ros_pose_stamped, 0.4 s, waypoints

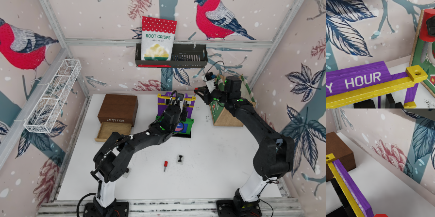R 494 -136 300, 63 71 -32, 75 -67 0, 16. L 452 -57 241, 89 -41 -18, -41 -91 1, 32. Camera -128 72 919, 63 -3 -78, -2 -100 2
right_pose: {position: {x: 0.4943, y: -0.1361, z: 0.2995}, orientation: {x: -0.742, y: -0.330, z: -0.533, w: 0.240}}
right_gripper: {position: 0.0160}
left_pose: {position: {x: 0.4520, y: -0.0570, z: 0.2405}, orientation: {x: 0.753, y: -0.159, z: 0.624, w: 0.138}}
left_gripper: {position: 0.0319}

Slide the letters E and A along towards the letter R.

right_pose: {position: {x: 0.4943, y: -0.1360, z: 0.2997}, orientation: {x: -0.741, y: -0.330, z: -0.533, w: 0.240}}
right_gripper: {position: 0.0000}
left_pose: {position: {x: 0.4487, y: -0.0721, z: 0.2416}, orientation: {x: 0.752, y: -0.196, z: 0.611, w: 0.152}}
left_gripper: {position: 0.0310}
